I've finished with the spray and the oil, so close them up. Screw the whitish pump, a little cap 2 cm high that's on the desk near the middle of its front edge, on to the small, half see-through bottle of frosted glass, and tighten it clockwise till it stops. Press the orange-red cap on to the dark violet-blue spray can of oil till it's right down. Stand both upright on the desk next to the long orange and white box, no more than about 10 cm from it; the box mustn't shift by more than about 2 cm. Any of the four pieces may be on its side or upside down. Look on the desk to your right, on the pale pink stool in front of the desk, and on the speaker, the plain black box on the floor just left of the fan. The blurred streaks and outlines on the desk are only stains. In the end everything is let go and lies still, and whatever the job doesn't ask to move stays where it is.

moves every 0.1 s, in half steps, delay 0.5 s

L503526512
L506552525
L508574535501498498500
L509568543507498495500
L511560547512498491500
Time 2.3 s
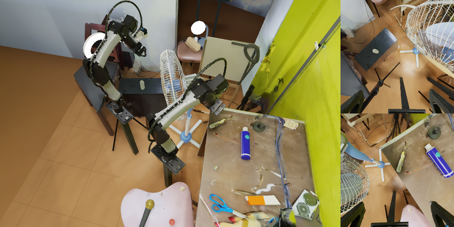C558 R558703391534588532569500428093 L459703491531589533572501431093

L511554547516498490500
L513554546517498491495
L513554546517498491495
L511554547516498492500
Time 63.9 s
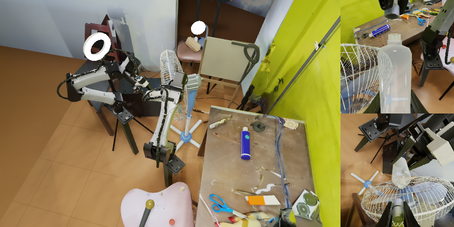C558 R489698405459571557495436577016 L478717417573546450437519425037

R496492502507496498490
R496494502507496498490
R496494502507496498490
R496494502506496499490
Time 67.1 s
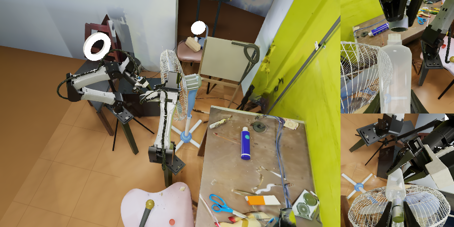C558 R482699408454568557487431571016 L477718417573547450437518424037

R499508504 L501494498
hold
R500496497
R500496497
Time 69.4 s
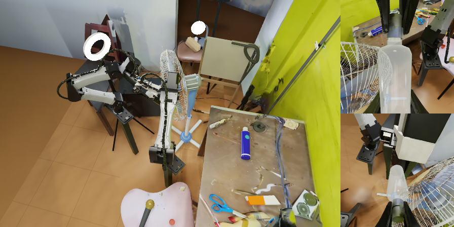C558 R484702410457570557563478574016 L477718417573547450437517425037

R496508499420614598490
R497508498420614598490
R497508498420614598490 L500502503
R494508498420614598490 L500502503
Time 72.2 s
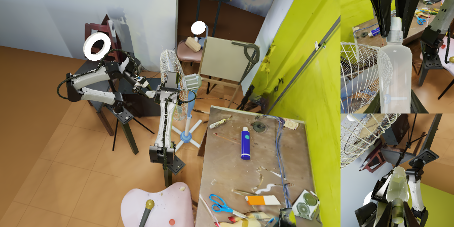C558 R485704409456570557463543418017 L477717417573547450437518424037

R507488495512494491490 L483528489490502515500
R507488495512496491490 L483528489490502515500
R505490497509496492490 L485528490490502515500
R504494498507498495490 L470520502492502517500
R506498502 L459508513493502515500
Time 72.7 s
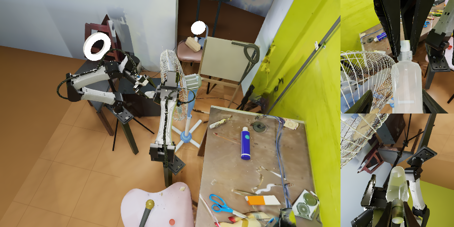C558 R483705410453570553461537416017 L480714418577543452439526425069

R506498505 L448494520494502511500
R503498505 L444476517496506505500
R517478488503504502490 L442474513498510503500
R531460471505508507490 L443474508496512502500
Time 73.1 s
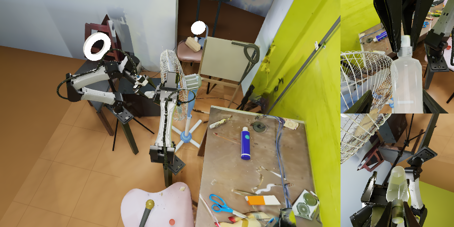C558 R483704409453569555464542417017 L478715418576544451438523425069

R542436459517514508490 L455486490493516502500
R536424454525514510490 L465494473492518501500
R522432453525510510490 L476496466493516499500
R519434459529512508490 L484490472492512497500
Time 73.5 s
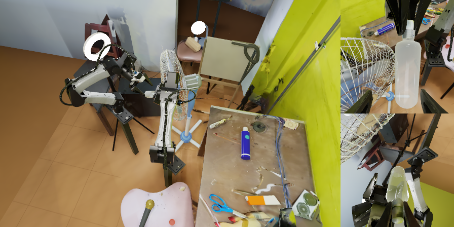C558 R484704409454569555464543417017 L472712426577546456442521421069

R522434466533516506490 L490490480492508497500
R534440476535522497490 L494488482491506498500
R539442483537522491490 L496490489493502499500
R550454488531520484490 L498494493
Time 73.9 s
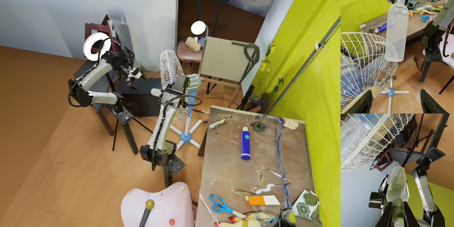C558 R494694403461561569452550428017 L468712427574548453439520424069

R562462493527522478490
R568476495517518475490
R574488497510516475490
R579496494503514477490
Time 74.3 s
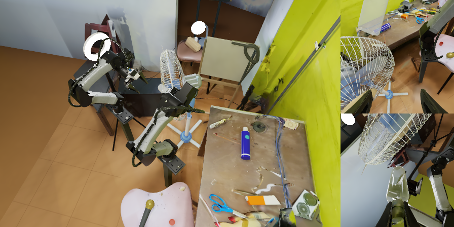C558 R502686399476550583441561447017 L466710425573546450437519425069

R583502492500516477490
R587506487497514478490
R585510483493514477490
R587518477489514479490
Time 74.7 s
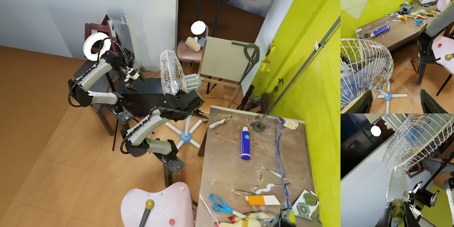C558 R514683396497544590441572462017 L466710424573546449436519425069

R589522474486514479490
R589526468483514479490
R588530465480512480490
R588534460479512481490
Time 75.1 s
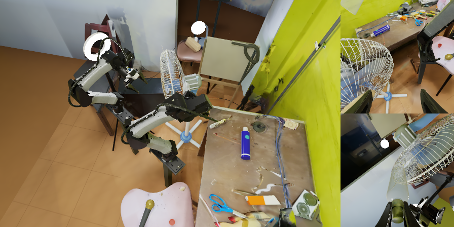C558 R527684394510546588444576467017 L466710424573545449437518425069

R586538456476512481490
R583540453475510483490
R580542451476510486490
R576544448474508487490
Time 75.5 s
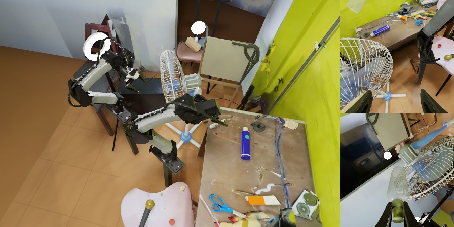C558 R540688389520551584447577466017 L466710424573545449437518425069

R577546444475508490490
R574548441473506492490
R571548439473506492490
R567546438472506491490
